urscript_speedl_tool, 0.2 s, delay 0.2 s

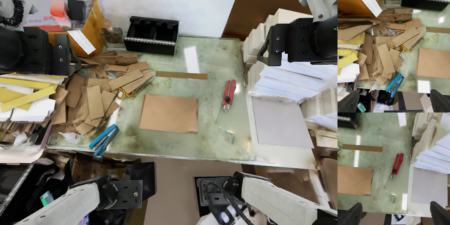R 249 248 239, 0 88 48, 100 -1 2, 94. L -238 248 214, -1 88 47, 100 1 0, 94. Camera 569, 0 92 39, 100 0 0

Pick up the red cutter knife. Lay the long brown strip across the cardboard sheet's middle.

speedl(in_tool([0.002, 0.007, 0.074, -0.05, -0.14, 0.18]), a=5) # right
rq_move(98) # right
speedl(in_tool([0.046, 0.074, 0.079, -0.22, 0.05, 0.62]), a=5) # left
rq_move(107) # left
